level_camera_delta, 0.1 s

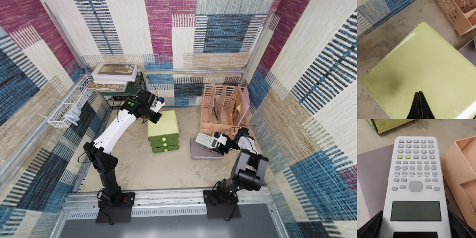R 255 792 427, -60 70 40, 47 -10 88, 80. L -130 618 519, 31 84 45, 80 2 -59, 0. Camera 893, 0 77 64, 100 0 0

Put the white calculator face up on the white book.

R490517489494500508489 L500505505497491501500
